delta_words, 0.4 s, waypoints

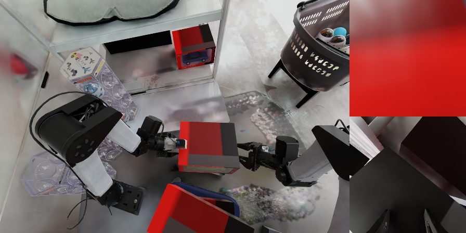R 175 720 148, -77 48 41, -6 58 -81, 50. L -84 703 168, 62 78 4, -8 12 -99, 50. Camera 916, -12 90 41, 99 13 0

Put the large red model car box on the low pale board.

R left 40 up 20 away 80 tipaway 1 ccw 6 tipleft 3 close 1 L right 30 up 50 away 100 tipaway 5 cw 1 tipright 10 close 1
